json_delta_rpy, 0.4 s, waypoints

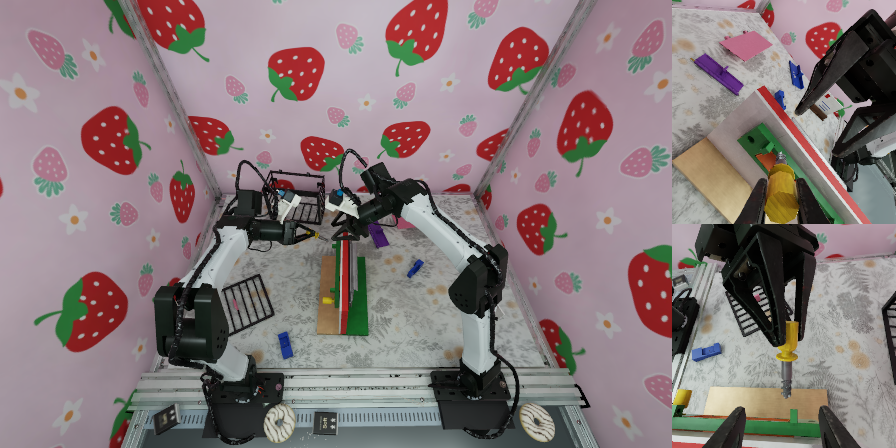R 351 59 264, -6 80 -60, 99 0 -10, 49. L 353 133 251, 22 -90 -39, -64 -43 64, 19. Camera -117 65 878, 62 -1 -78, -1 -100 0

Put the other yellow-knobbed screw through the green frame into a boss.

{"right": {"position": {"x": 15.3, "y": -13.8, "z": 10.8}, "rotation": {"roll": -2.8, "pitch": -0.1, "yaw": -4.1}, "grip": 0.54}, "left": {"position": {"x": 8.6, "y": 0.0, "z": 30.1}, "rotation": {"roll": -0.4, "pitch": 0.5, "yaw": 0.4}, "grip": 0.06}}
